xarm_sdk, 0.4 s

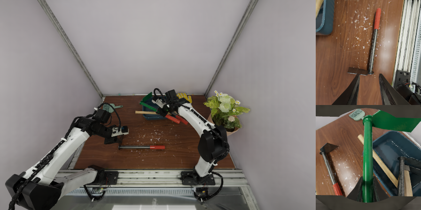R 393 -57 191, 31 59 -74, 84 -53 -8, 22. L 198 183 170, 7 -43 -90, -99 -14 -1, 43. Camera -52 -63 798, 64 1 -77, 0 -100 -1
right.set_servo_cartesian([393.4, -56.9, 191.2, -174.0, -41.6, 53.7])
right.set_gripper_position(200)
left.set_servo_cartesian([197.9, 183.5, 170.2, -179.2, -26.0, -82.2])
left.set_gripper_position(395)

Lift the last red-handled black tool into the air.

right.set_servo_cartesian([435.9, -92.0, 171.0, -171.6, -36.7, 41.2])
right.set_gripper_position(0)
left.set_servo_cartesian([194.6, 165.7, 120.3, -179.2, -26.4, -89.1])
left.set_gripper_position(396)
